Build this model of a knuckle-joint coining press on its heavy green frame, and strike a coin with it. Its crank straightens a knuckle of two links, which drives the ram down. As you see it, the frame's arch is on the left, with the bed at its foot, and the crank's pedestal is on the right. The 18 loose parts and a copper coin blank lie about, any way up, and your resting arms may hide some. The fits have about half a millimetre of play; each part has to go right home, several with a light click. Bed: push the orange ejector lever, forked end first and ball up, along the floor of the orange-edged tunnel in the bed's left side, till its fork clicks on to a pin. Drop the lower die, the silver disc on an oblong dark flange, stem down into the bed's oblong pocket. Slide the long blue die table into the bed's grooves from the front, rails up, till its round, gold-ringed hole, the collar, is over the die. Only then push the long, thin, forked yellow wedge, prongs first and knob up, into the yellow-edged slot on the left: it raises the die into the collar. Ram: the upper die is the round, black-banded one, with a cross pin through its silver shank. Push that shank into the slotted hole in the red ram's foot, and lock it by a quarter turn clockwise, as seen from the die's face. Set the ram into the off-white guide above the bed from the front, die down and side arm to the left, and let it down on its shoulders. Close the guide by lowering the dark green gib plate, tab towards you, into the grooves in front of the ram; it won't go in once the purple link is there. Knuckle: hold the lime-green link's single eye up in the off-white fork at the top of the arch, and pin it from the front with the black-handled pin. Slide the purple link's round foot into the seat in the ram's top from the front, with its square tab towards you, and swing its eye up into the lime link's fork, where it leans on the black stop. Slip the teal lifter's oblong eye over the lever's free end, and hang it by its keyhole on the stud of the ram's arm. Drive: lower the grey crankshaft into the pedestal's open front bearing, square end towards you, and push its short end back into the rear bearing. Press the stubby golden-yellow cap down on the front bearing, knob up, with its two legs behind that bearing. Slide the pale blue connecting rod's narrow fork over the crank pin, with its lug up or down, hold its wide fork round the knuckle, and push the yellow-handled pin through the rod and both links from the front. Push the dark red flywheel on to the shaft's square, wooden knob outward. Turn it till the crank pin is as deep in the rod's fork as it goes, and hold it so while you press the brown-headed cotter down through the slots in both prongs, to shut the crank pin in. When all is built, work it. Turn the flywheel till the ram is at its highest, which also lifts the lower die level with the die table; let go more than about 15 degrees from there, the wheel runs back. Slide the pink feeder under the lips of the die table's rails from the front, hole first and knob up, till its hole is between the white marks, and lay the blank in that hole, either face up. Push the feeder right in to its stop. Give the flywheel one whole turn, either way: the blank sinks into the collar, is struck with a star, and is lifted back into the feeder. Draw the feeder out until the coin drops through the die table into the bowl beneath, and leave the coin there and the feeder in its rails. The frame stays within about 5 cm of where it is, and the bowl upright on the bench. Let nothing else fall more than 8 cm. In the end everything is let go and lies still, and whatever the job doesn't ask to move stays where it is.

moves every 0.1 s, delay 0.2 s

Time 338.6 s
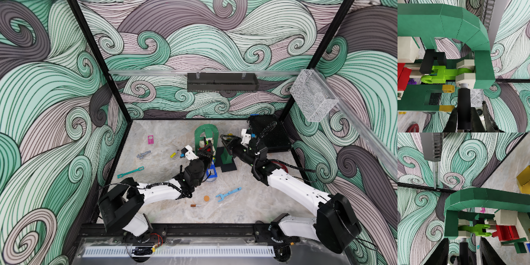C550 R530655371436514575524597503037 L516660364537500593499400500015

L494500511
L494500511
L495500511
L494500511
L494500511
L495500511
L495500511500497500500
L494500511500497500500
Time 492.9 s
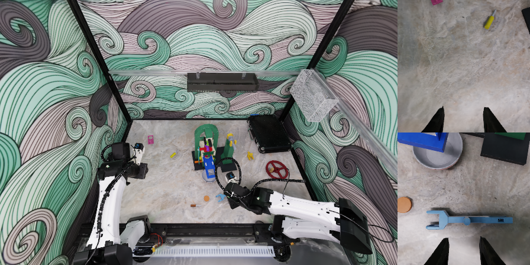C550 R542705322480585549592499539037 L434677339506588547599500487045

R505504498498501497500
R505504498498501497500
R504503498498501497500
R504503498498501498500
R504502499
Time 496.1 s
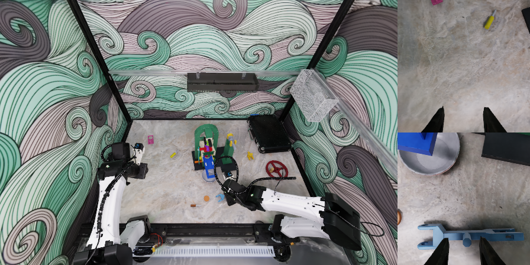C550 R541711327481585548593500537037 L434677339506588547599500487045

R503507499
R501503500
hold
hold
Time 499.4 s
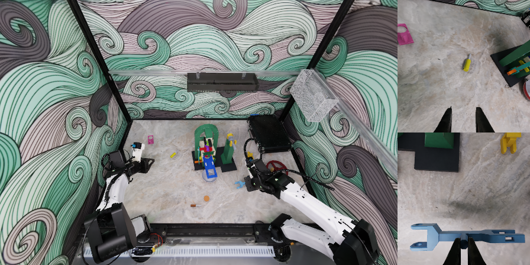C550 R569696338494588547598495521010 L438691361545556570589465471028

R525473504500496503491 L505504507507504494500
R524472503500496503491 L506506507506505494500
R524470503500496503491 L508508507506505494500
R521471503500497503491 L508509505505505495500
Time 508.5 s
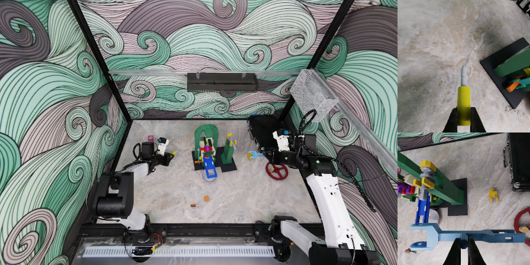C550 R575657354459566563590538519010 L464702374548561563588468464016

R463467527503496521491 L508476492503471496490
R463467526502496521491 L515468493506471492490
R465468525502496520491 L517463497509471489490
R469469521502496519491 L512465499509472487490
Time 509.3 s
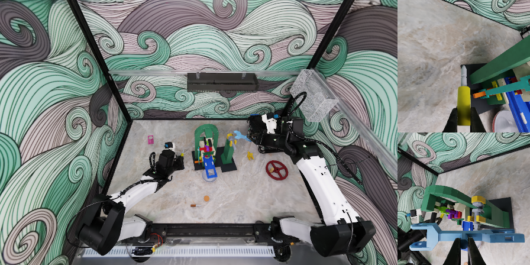C550 R556642368436547561571566524010 L479693365530555577590457495016

R466478516496494513491 L506469497511483485490
R465486515493494510491 L506470496511484484490
R465493515491494507491 L505472495511484484490
R466501513489494504491 L504473493510485483490
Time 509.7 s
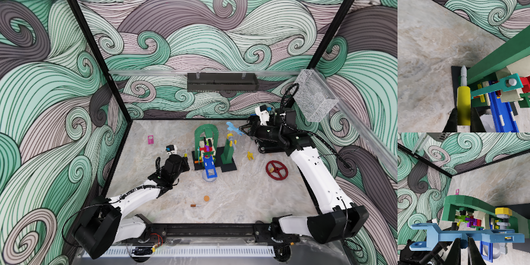C550 R546636373429542556562574524010 L484689362528549583585448502016

R469509510488495502491 L504474493510486483490
R473516506487496500491 L502474493510486482490
R476520505486496498491 L503475493510486482490
R481523505487497497491 L502476493510487482490
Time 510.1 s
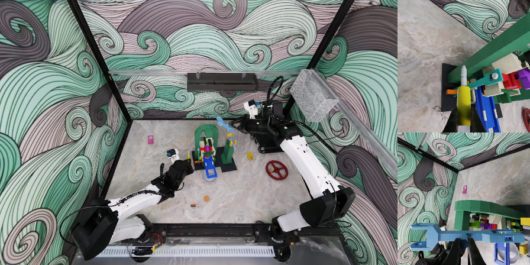C550 R535637377424545548559578521010 L489687357527543586578438505016

R485525505488498496491 L502476493510487482490
R494527504490499496491 L500476495509488482490
R501526504493500496491 L501476495509489482490
R504518504495500498491 L500477497508489482490
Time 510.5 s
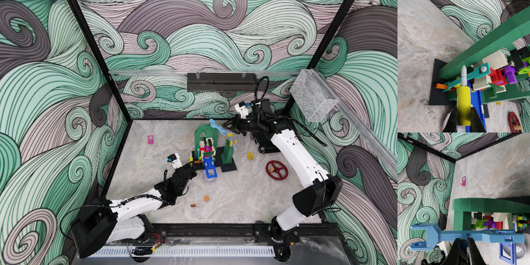C550 R529643378424552540561578514010 L493686353527536589570429507016

R504513503497500498491 L501478496508490483490
R503512502 L501480497507491483490
R502512502 L502482498506491484490
R503512503 L502484498505492485490
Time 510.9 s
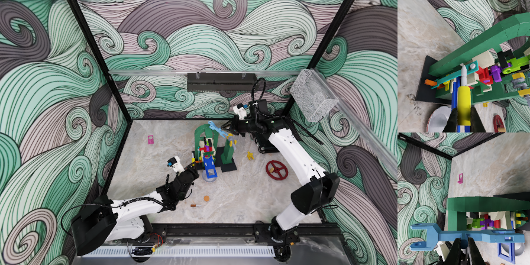C550 R530644378425553539562578512010 L496683351528529591560421506016

R503511503 L503483498505492485490
R502510502 L503483499505493485490
R501507501 L503483499505493485490
R501504500 L503483500505493486490
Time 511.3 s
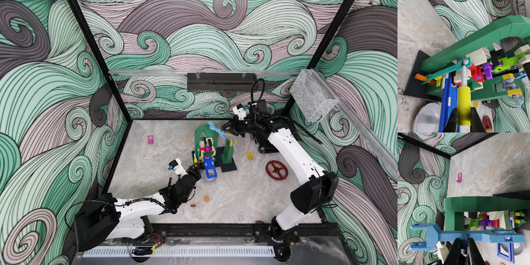C550 R529646379425555537562577511010 L499682349529525592552415506016

R501502500 L503483500505494486490
R501502500 L503482501505494486490
L503482501505494486490
L503482500504494487490
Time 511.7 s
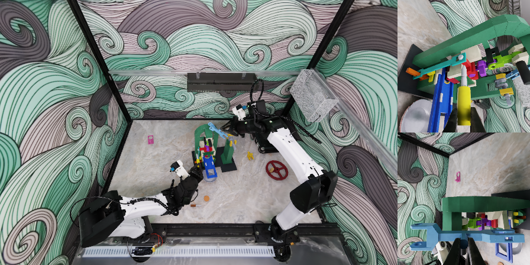C550 R529647379425555537563577512010 L502681348530521593545411506016

L503482500504495487490
L504481501504495487490
L505480502504495486490
L506480502504495486490
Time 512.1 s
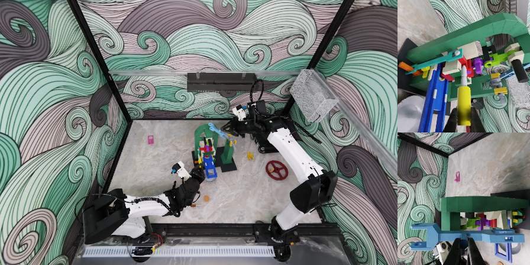C550 R530647379425555537563577511010 L504680348531518593539408505016

L506478502505495486490
L507476503505495486490
L507475503505496485490
L507475503504496485490
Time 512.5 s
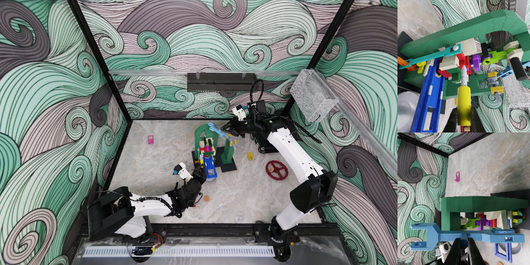C550 R530647379425555537563577511010 L507681347532516594533406505016

L507476502504496485490
L508477502504496486490
L508479502504496486490
L507479503503496486490
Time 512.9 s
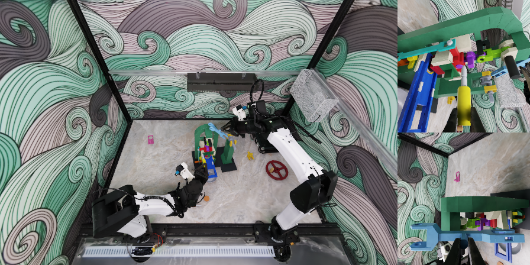C550 R530647379425555537563577511010 L510679347533513594526404504016

L507478503503496485490
L507477504503496485490
L508479504503496485490
L507480505503496486490
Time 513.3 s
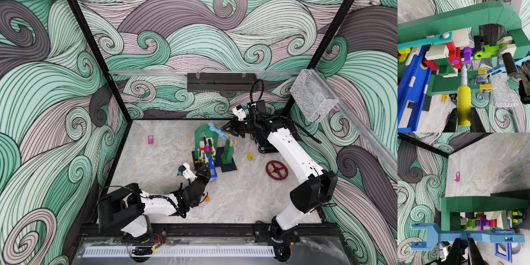C550 R530647379425555537563577511010 L513678348534510594519402503016

L506480506503496486490
L505479508504497485490
L505480508503497486490
L504480507503497487490
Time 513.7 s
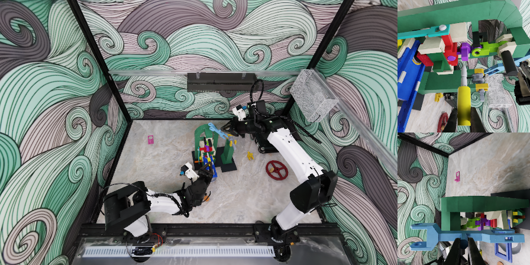C550 R530647379425555537563577511010 L516677349534507594513401503016

L503480508503498488490
L501481510503498489490
L500483512503498490490
L500483512503497491490
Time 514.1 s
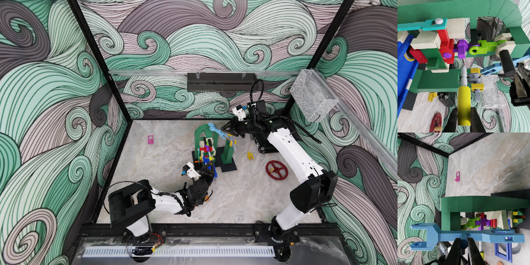C550 R530647379425555537563577511010 L518677350535505594507400502016

L500483508503498492490
L500482506502498492490
L499483504502498493490
L498484505502497493490
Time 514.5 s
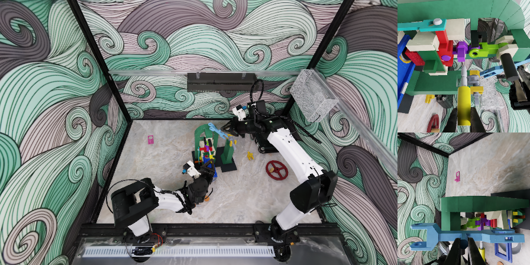C550 R530647379425555537563577511010 L518676352535504594506400502016

L498484505502497494490
L497484504502497494490
L497486504502497494490
L497490502502498496490
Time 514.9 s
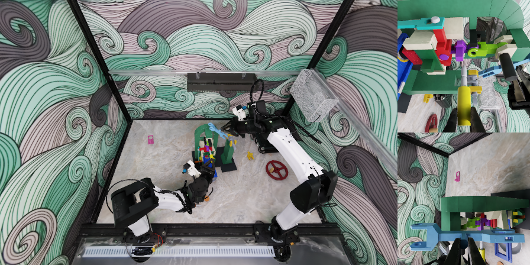C550 R530647379425555537563577511010 L519675352535503594504400501016

L497492501501498497490
L497494501
L498495500
L499497500
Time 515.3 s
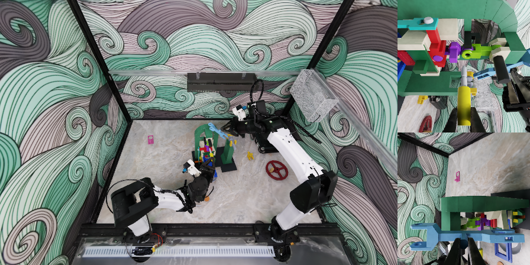C550 R530647379425555537563577511010 L518673353534501594500400500016

hold
hold
L500502500
L500502500
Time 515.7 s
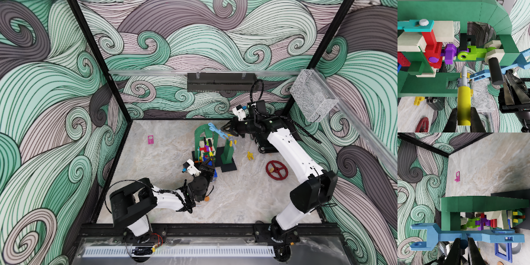C550 R530647379425555537563577511010 L518672353533500594499400500016

L500502500
L500502500
L500502500
L500502500
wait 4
R502502500
